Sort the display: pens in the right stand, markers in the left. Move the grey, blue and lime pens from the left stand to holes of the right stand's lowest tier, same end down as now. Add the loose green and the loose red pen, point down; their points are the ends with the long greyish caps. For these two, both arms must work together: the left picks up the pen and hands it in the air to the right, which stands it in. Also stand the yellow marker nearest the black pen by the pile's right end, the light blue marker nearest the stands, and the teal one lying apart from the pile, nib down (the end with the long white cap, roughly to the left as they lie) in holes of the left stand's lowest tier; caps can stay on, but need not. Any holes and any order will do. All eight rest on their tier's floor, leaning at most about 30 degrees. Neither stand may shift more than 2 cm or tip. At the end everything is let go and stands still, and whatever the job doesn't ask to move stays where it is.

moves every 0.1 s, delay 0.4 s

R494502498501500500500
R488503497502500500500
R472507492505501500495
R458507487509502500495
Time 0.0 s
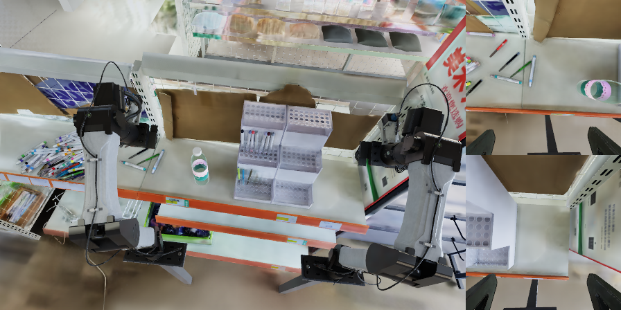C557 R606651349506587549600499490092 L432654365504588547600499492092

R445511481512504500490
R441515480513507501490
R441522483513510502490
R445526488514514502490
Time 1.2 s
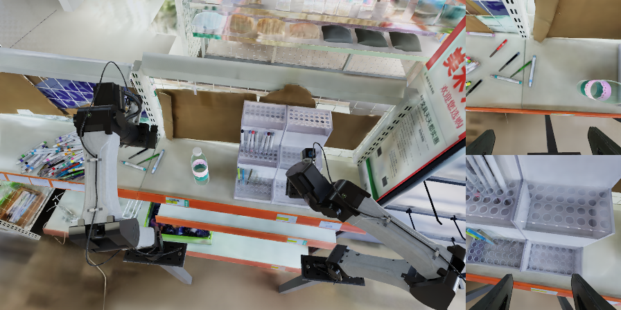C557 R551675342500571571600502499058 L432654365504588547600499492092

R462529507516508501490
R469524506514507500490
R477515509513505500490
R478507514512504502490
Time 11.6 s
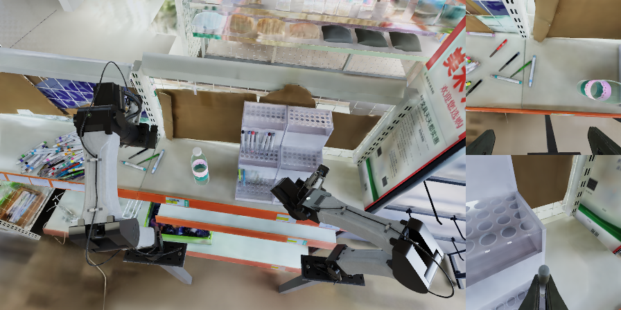C557 R575689349554539575581499442007 L432654365504588547600499492092

R502505500
R501505499
R501505499
R501505499
R500505499
R501504499
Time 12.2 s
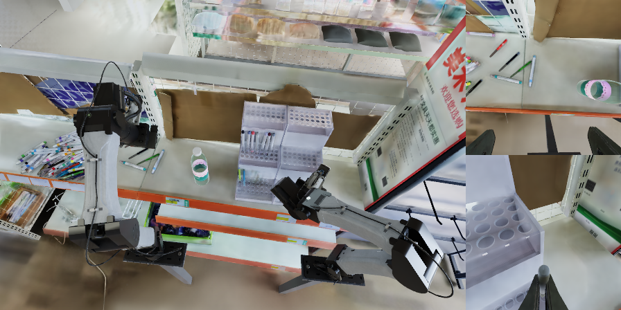C557 R575689349555538574581498441007 L432654365504588547600499492092

R501503499
R501502499
R501502499
R501502499
R501502499
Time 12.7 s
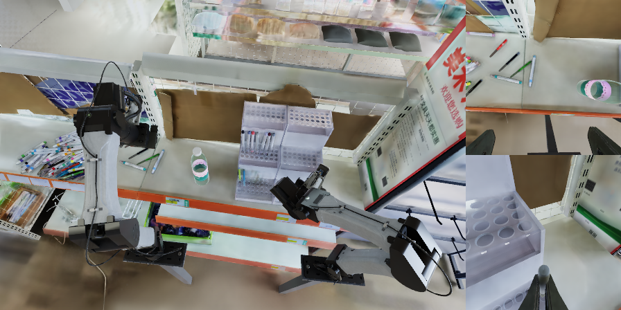C557 R575690349555538574581497441007 L432654365504588547600499492092

R501502499
R501502499
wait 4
R499503501
R499506501499500499500
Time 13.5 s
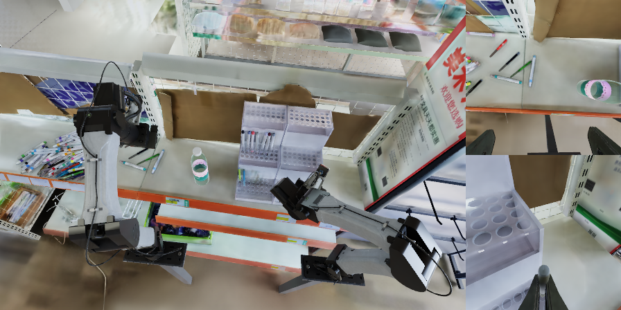C557 R576690349555539574581496441007 L432654365504588547600499492092

R498508502498500498500
R498508502
R498505502
R499502501
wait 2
R501509500
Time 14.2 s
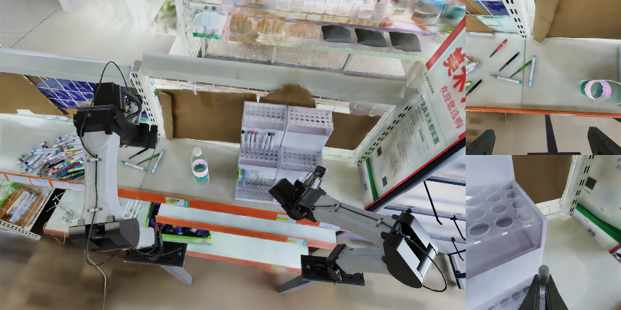C557 R575693349556539573581493441007 L432654365504588547600499492092

R502517498500499502500
R504527497500499502500
R504532497500498503500
R503527499499498502500
R501520500498498501500
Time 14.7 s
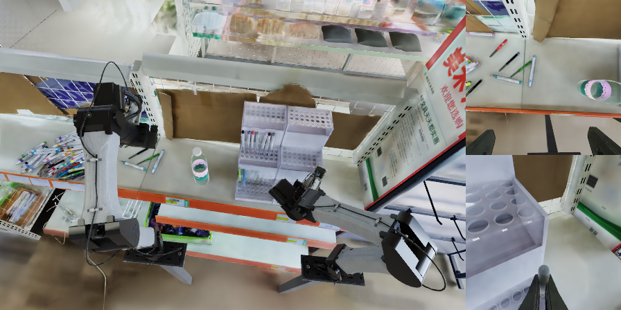C557 R575695349556539574581495441007 L432654365504588547600499492092

R499511501498498501521
R498506500497498501521
R499504500497499501512
R498503501497499501500
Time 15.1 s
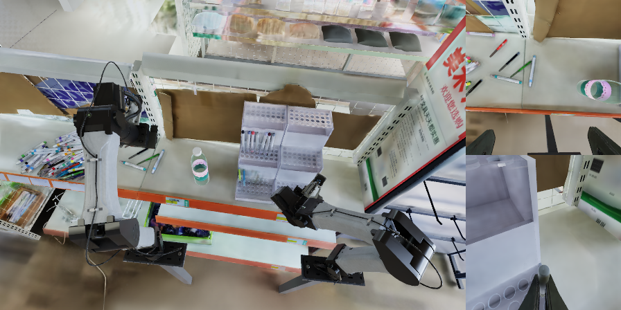C557 R577704349554538576581501442007 L432654365504588547600499492092

R498503501
R498503501
R495501498498497502500
R492499495498495504500
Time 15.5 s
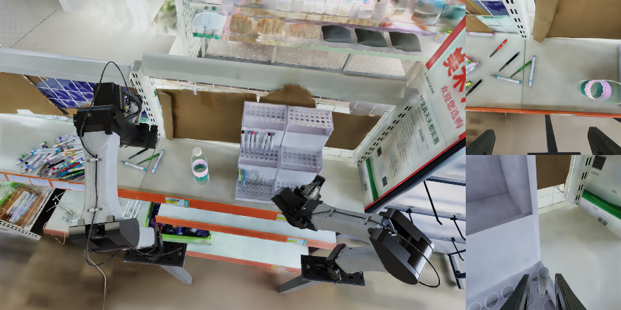C557 R577704349554538576582500442027 L432654365504588547600499492092

R489497492498493505500
R487495490499491506500
R488494487499493505500
R492491486499495503500
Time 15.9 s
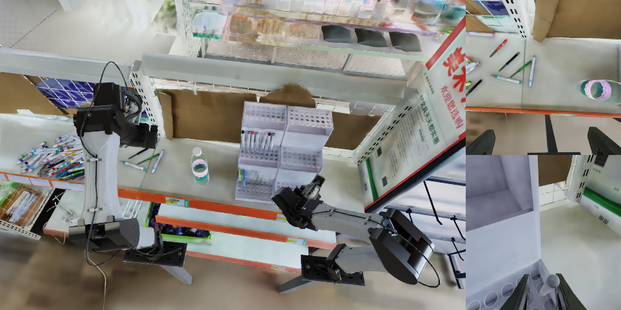C557 R577705348552540575582500443027 L432654365504588547600499492092

R486489488501497503500
R479484492504497506500
R464484499505496507500
R457488503505495506500
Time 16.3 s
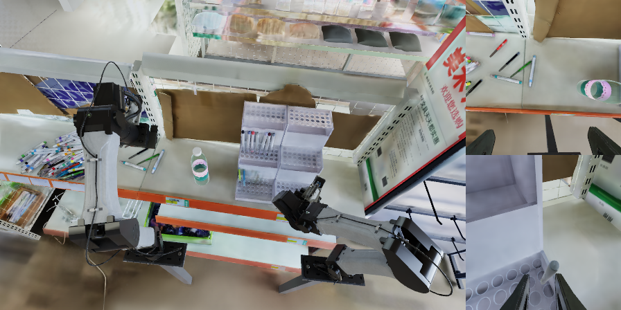C557 R575704345547544577586499449027 L432654365504588547600499492092

R442491506505491504496
R431491506504489503500
R422491507503487502494
R419490507503486501500
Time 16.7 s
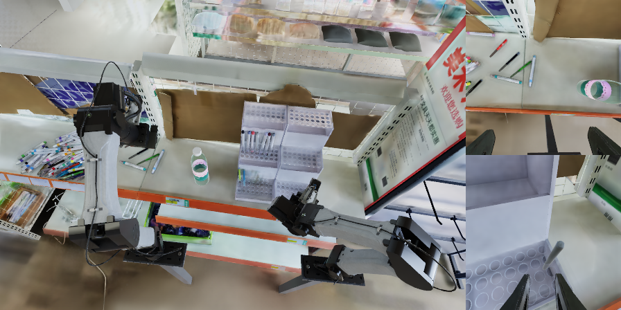C557 R567702342542546579589497455027 L432654365504588547600499492092

R421491505502486500500
R422492505502485499500
R432493504501486499500
R441494502500487497500
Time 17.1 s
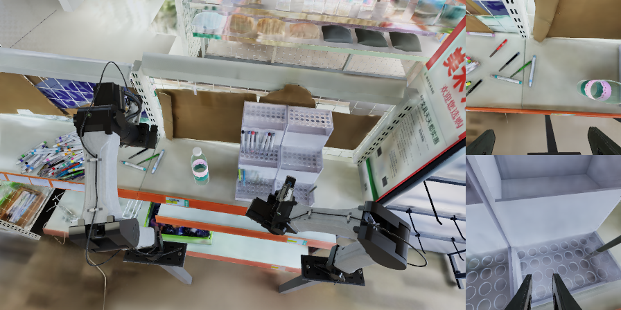C557 R544702345531546583594497467020 L432654365504588547600499492092

R454496504500489497495
R461498507500491498495
R475501514500494498500
R484504521499495498500
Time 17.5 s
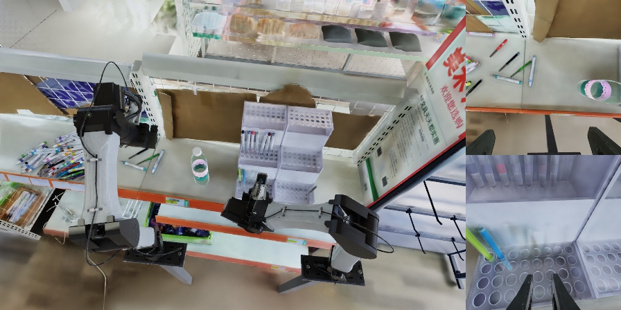C557 R523702348519545587598496480020 L432654365504588547600499492092

R492504521499497498500
R497503518499498497500
R497503509499498497500
R496502504
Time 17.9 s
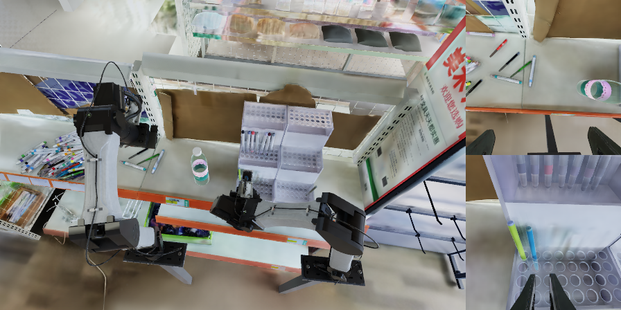C557 R513703352513544589599496487016 L432654365504588547600499492092

R496500501
R496500501
R496500501
R496500501
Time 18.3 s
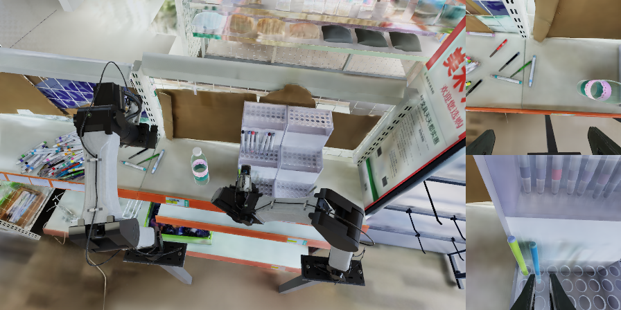C557 R514704356514545588599493488016 L432654365504588547600499492092

R496499501
R496498501
R496498501
R497497501
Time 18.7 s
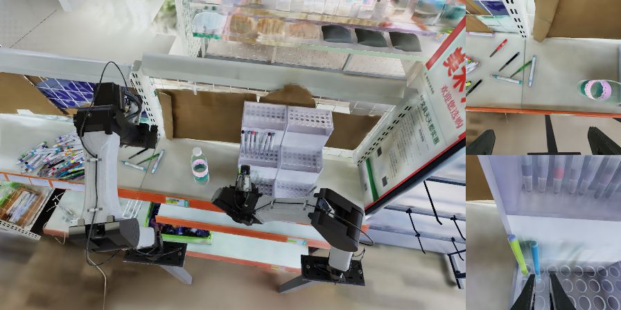C557 R514704356513545588599492489016 L432654365504588547600499492092

R498498501
hold
hold
hold
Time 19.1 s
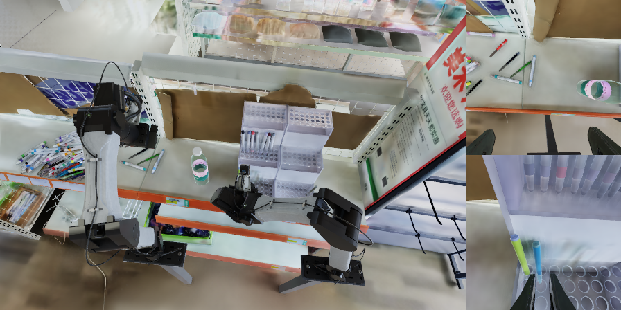C557 R513704356513545588599493489016 L432654365504588547600499492092

hold
R500503504
R499506509
R501507513
R503507514
R503504511
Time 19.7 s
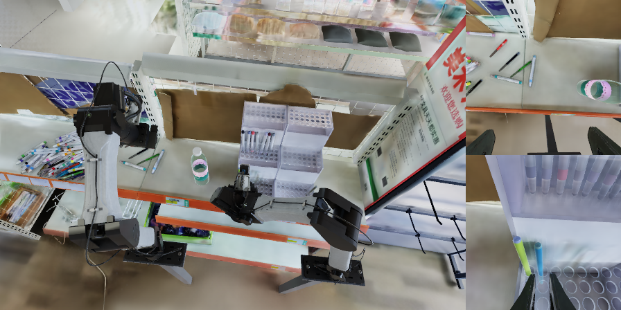C557 R512704357512545589599494489016 L432654365504588547600499492092

R502503508
R501502504
R501502502
hold
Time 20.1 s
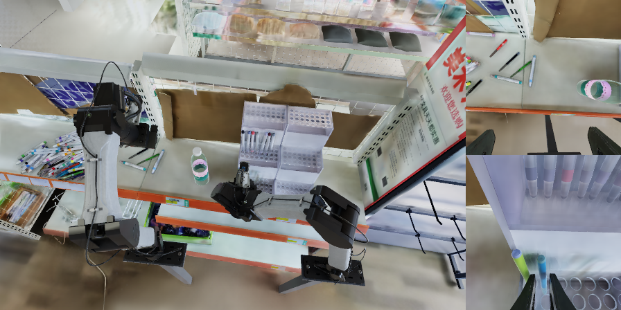C557 R513705361513544589599495488016 L432654365504588547600499492092

hold
hold
hold
hold
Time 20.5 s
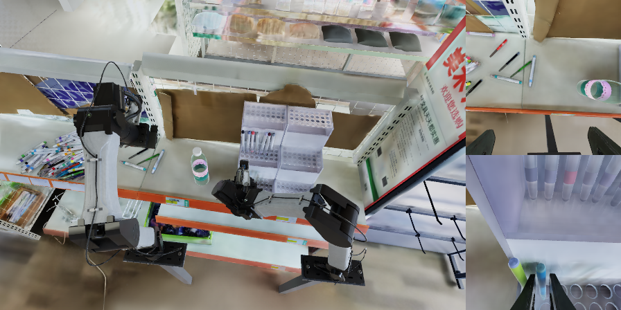C557 R513705362513545588599494489016 L432654365504588547600499492092

R501501500500500500495
R500501500500500500495
R501501500500500500493
R501501499500500500494
R501501499500500500495
R501501499500500500495
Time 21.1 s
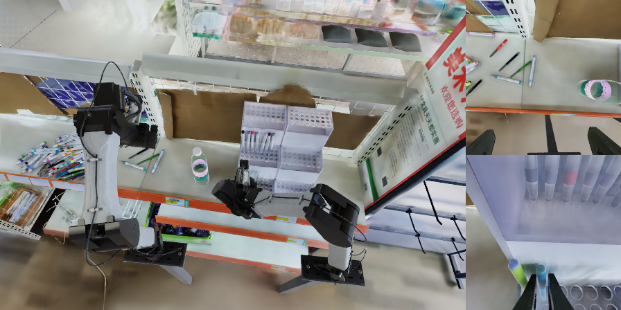C557 R513705362513545588599494489012 L432654365504588547600499492092

R501501499500500500495
R501501499500500500505
hold
hold
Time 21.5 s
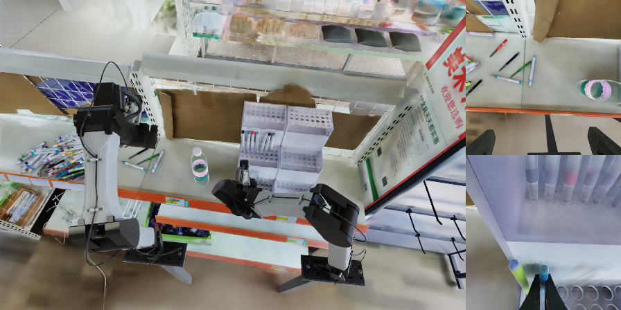C557 R513705363512545589599494489006 L432654365504588547600499492092

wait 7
R498491498502499502500
R495481497506499505500
R496464496508499506500
R498447495511500506500
R498434494512500505500
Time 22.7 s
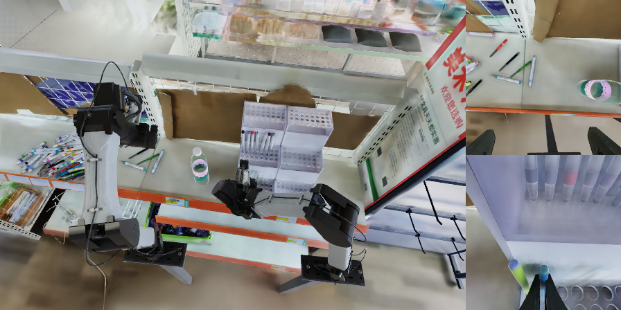C557 R513705363512544589599495489006 L432654365504588547600499492092

R499432494511500503500
R498445495509500502500
R497454497508500502500
R496465498506500502500
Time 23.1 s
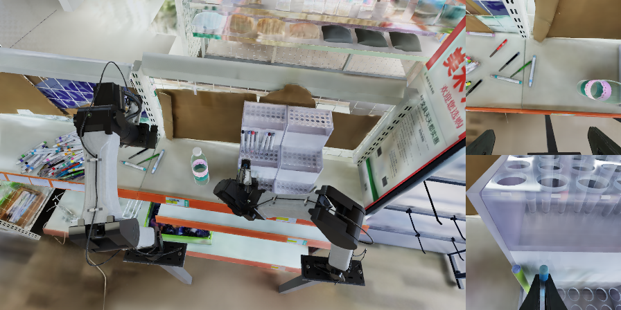C557 R513697362510539592599500489006 L432654365504588547600499492092

R496471499505500502500
R503474498504502502500
R510474497504504503500
R530473494504510504500
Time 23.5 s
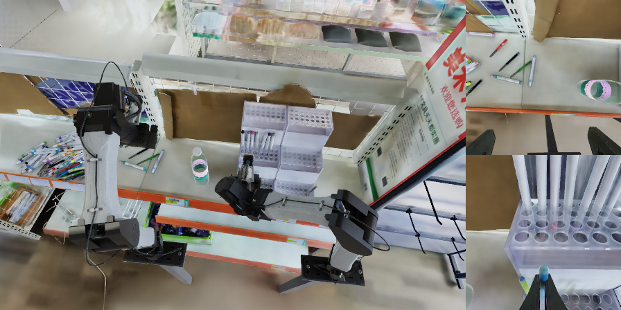C557 R514689361510535593599500490006 L432654365504588547600499492092

R548474492505515505500
R567476490506520507500
R578479490507524507500
R582480491508526508500
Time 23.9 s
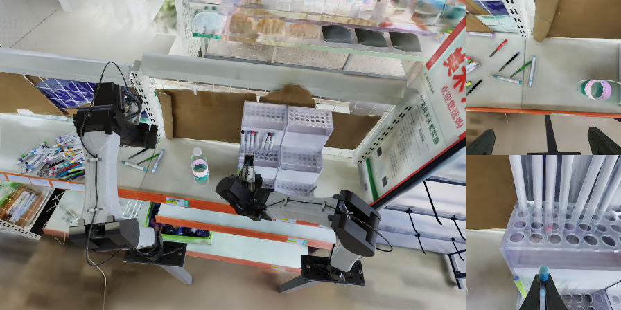C557 R517687359513536592599494488006 L432654365504588547600499492092

R580481491510526510500
R569482492511523511500
R560483493511519510500
R544487495510515508500
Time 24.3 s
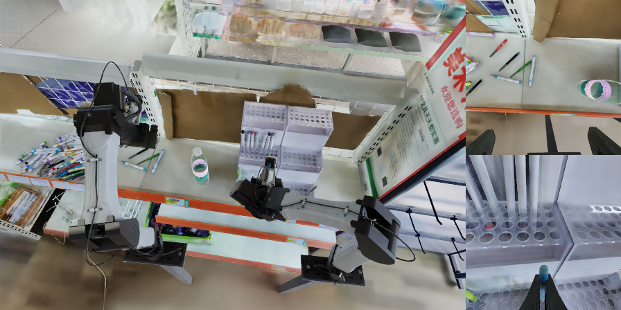C557 R541685354534537587594488469006 L432654365504588547600499492092

R535491496508511505500
R521501499506507503500
R513509500505505502500
R506510501505503501500
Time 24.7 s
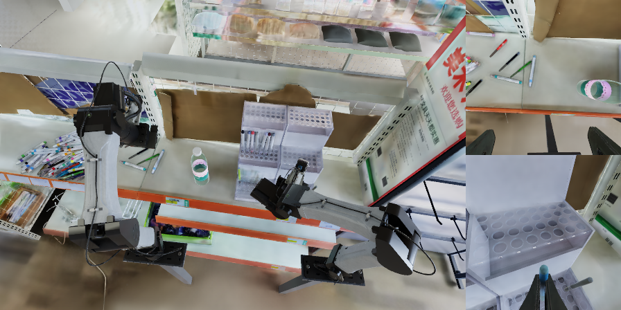C557 R560684351548535580587494450006 L432654365504588547600499492092

R504509501504502500500
R503504501504502499500
R503498502504502499500
R502494502504502500500
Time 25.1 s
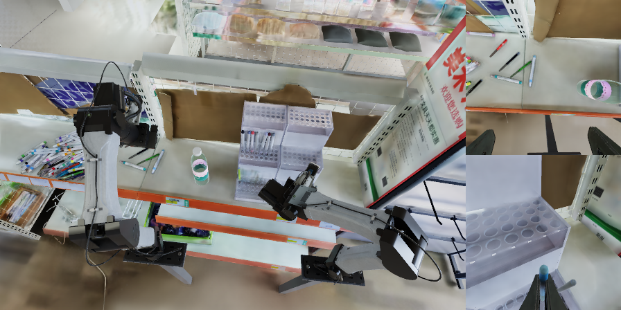C557 R567688349553535577583498444006 L432654365504588547600499492092

R502493502504501500500
R502493502504501499500
R502493502503501499500
R502494502503501499500
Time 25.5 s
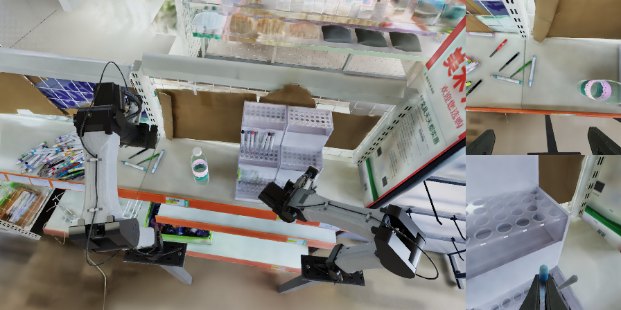C557 R567690349553535577583498444006 L432654365504588547600499492092

R501495502
R500496501
R500497501
R499498501
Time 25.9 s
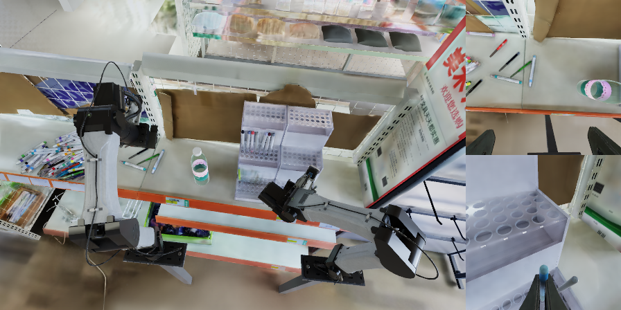C557 R568690349554533578582499443006 L432654365504588547600499492092

hold
hold
hold
hold
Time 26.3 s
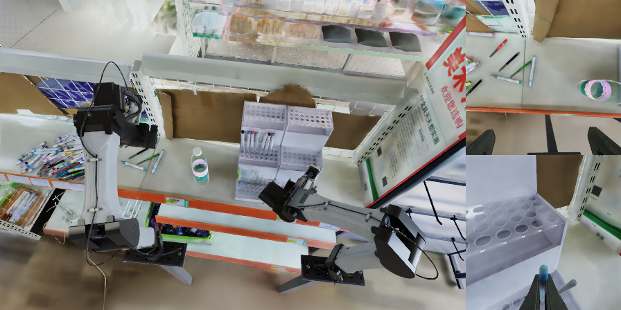C557 R568689350554532578582499443006 L432654365504588547600499492092

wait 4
R498502501
R497505501499500500500
R497508501
R497511501497500498500
R497513501497500497500
R498513501497500497500
R498510500
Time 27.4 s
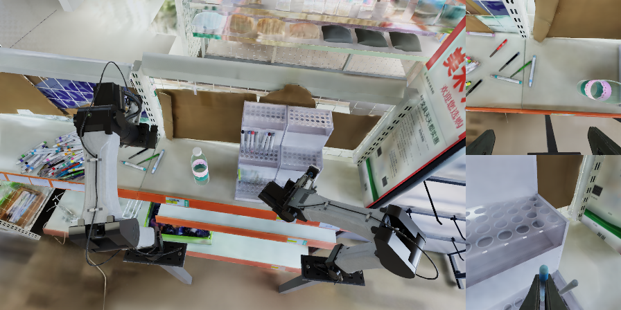C557 R567689350554532578582500443006 L432654365504588547600499492092

R499508499
R500506499
R500506499
R500506499
